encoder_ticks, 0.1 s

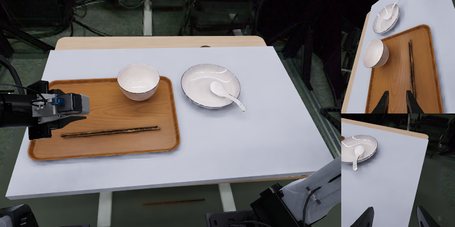R joints -71 100 64 -59 -58 -96, 227 -453 117, 79 32 -53, 37 -93 0, 60. L joints 7 59 37 -42 48 96, 232 133 139, 39 -70 -60, -86 -4 -51, 26. Camera -84 -6 550, 59 -10 -80, -10 -99 5
1240,3189,2781,1373,1391,958,60,2130,2723,2474,1573,2593,3139,26

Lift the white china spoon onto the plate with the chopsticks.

1240,3189,2781,1373,1391,958,60,2131,2719,2495,1564,2595,3144,26
